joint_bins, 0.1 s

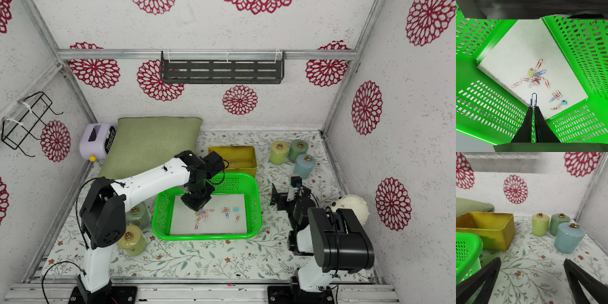R joints -2 91 8 72 -7 -1, 352 -299 116, 98 8 -17, 8 -100 0, 93. L joints -46 118 100 -71 1 -97, 274 15 104, 3 -2 -100, 77 -64 4, 6. Camera -143 -77 861, 67 0 -75, 0 -100 1

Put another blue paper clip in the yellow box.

128 128 128 128 128 128 255 128 128 127 129 128 128 0
